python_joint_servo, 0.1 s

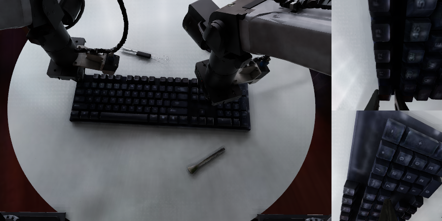R joints 33 113 80 -58 0 105, 298 -115 44, -2 -1 -100, -95 -32 3, 0. L joints -16 116 81 -54 -1 78, 362 212 33, 3 1 -100, -100 6 -3, 23. Camera 59 -8 549, 38 0 -93, 1 -100 0
right.servo_j([0.579, 1.978, 1.401, -1.020, -0.005, 1.825])
right.gripper.move(0.000)
left.servo_j([-0.272, 2.017, 1.407, -0.935, -0.012, 1.365])
left.gripper.move(0.023)

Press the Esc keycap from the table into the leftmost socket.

right.servo_j([0.575, 1.934, 1.511, -1.166, -0.005, 1.828])
left.servo_j([-0.269, 1.960, 1.527, -1.098, -0.011, 1.369])
left.gripper.move(0.025)
